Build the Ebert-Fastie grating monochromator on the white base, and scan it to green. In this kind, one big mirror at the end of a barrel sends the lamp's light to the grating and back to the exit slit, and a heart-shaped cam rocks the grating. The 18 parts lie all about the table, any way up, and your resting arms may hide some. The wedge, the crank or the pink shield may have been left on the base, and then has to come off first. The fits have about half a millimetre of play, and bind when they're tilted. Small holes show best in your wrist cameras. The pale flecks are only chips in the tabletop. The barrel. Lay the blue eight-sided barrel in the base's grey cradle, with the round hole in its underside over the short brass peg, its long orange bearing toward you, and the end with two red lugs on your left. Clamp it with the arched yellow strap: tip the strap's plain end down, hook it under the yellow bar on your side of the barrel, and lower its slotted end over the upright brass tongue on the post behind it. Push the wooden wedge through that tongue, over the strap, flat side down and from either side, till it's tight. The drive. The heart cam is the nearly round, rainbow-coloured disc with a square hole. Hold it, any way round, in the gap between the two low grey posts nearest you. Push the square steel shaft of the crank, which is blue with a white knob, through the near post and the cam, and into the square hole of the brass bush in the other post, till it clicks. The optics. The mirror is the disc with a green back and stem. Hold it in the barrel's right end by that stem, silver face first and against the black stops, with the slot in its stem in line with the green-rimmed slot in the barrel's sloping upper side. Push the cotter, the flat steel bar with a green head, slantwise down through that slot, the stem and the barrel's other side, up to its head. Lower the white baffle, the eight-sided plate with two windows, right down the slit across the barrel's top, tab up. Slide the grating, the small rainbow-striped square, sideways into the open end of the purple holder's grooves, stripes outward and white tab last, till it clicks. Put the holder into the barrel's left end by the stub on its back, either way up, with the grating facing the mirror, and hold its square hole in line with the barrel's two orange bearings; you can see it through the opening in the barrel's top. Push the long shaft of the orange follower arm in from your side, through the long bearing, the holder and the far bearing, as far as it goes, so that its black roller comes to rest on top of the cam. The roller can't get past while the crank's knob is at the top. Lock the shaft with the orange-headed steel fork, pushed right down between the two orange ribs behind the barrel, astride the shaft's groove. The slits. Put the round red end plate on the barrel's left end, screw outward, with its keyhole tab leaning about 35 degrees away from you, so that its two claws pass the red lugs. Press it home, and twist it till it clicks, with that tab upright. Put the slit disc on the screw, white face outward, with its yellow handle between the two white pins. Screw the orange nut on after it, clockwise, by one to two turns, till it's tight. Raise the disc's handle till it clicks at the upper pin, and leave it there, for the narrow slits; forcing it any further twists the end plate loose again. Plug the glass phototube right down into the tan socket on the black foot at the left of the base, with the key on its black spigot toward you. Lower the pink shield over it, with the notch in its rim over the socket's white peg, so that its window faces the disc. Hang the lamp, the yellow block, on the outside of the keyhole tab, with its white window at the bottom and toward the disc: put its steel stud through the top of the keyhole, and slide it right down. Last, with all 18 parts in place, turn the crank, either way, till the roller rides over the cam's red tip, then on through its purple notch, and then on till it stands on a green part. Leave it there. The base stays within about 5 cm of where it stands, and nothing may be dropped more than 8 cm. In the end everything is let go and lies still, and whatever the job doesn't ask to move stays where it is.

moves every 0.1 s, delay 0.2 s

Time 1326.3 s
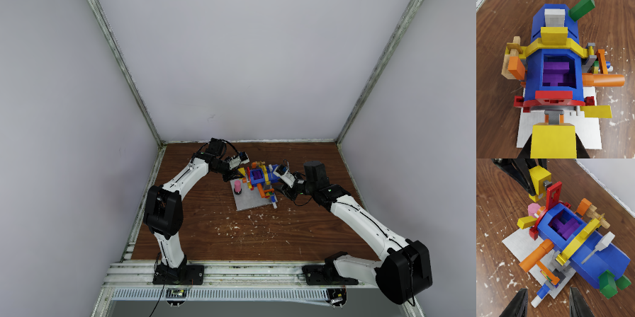C550 R540679359439560552557487581041 L502686379570569517523500403028

L501505502
L501505502
L500505502
L500505501
L500506501
L500506501
L500506501
L500505501
L500506501
L500505501
L501506501
L501506501
L501506501
L501506501
L501506501
L501506501
L500506501
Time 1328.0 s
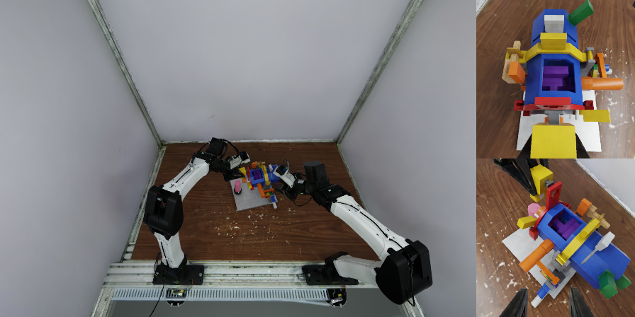C550 R540679359439560552557487581041 L503686379570569517524500403028

L500506501
L500506501
L500506501
L500506501
L500506501
L500504501
hold
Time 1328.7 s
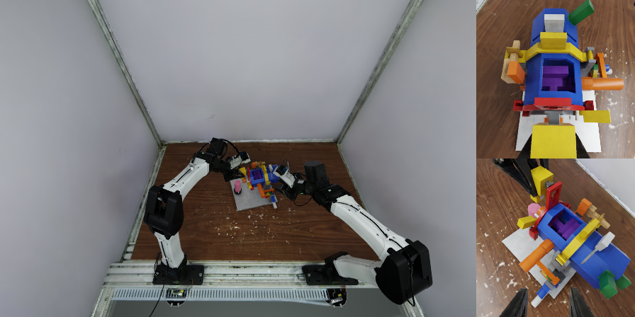C550 R540679359439560552557487581041 L503686379570569517524500403028

hold
L501500501
L503500501
L504500501
L505500501
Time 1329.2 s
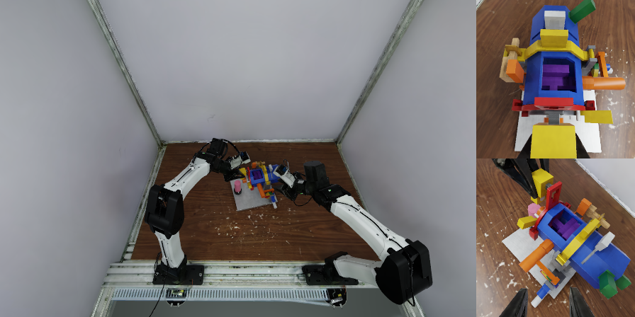C550 R540679359439560552557487581041 L503687379570569517524499403028

L504501502
L505500503
L506500502
L506499502
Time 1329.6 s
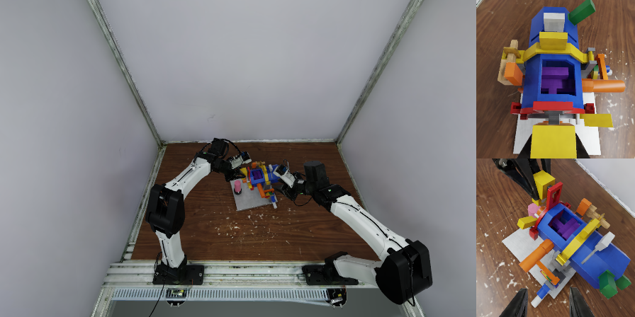C550 R540679359439560552557487581041 L504687379570569516524498403028

L503499502
L502499501
hold
hold
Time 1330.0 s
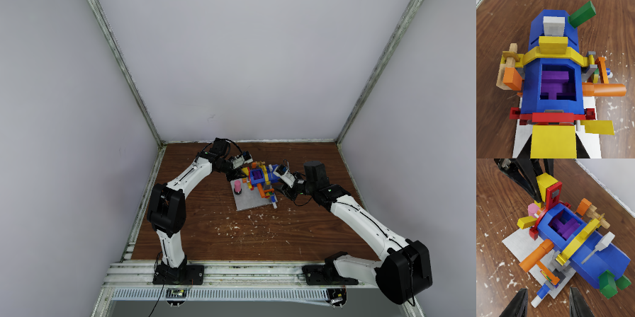C550 R540679359439560552557487581041 L506687380570569516524498403028

L499499502
L499499502
L499499502
L499499502
L499499502
L499499502
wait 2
